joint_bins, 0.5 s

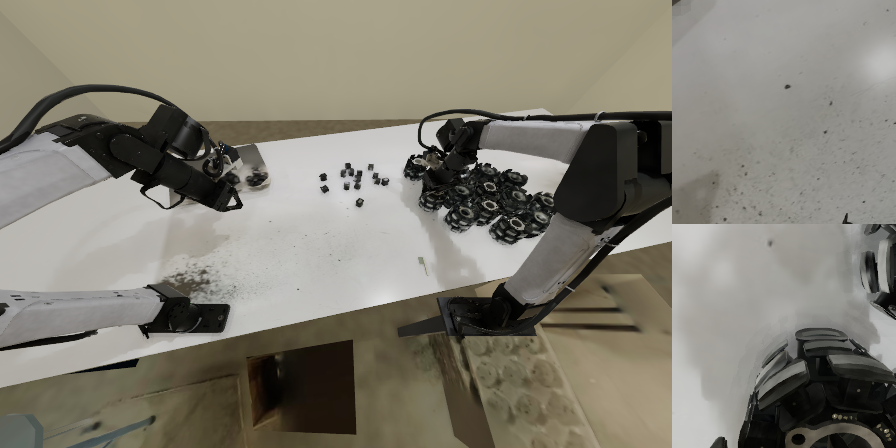R joints 10 112 85 -55 0 -4, 396 -326 75, 16 4 -99, 25 -97 0, 43. L joints -25 74 69 -64 1 1, 256 284 191, 33 -15 -93, -43 -90 0, 47. Camera -61 1 573, 54 1 -84, 0 -100 -1

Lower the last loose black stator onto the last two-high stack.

128 134 185 76 129 129 116 128 128 128 128 128 128 131
